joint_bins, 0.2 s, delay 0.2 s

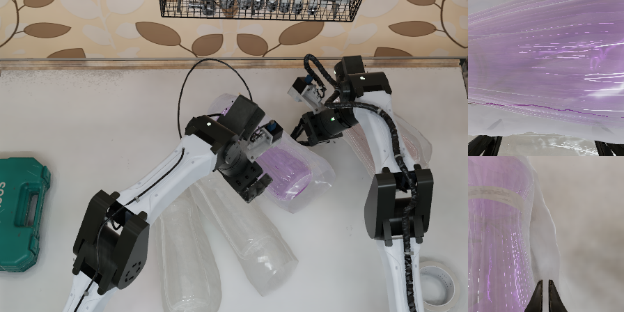R joints 6 157 148 -77 -42 -21, 512 -137 51, -2 68 -73, 48 -64 -61, 6. L joints -37 138 122 -57 6 14, 423 -30 68, 19 -26 -95, -78 -62 2, 95. Camera -121 -5 1137, 48 0 -88, -1 -100 0

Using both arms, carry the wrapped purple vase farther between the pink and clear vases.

128 130 130 126 130 127 21 128 128 126 131 128 128 255
